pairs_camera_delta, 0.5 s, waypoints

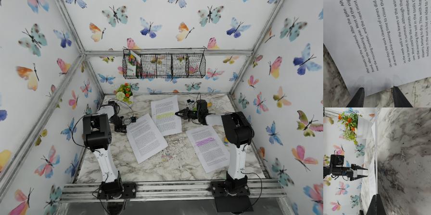R 109 45 960, -90 -3 42, 36 49 80, 1. L -260 155 960, 25 59 77, 21 74 -63, 40. Camera 873, 0 -63 -77

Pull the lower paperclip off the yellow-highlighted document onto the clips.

R: position x=-6 y=-5 z=-8 rotation rx=+2.3 ry=+0.4 rz=+0.4 grip=-1 | L: position x=+7 y=-41 z=-47 rotation rx=+1.6 ry=+1.4 rz=-2.3 grip=+1
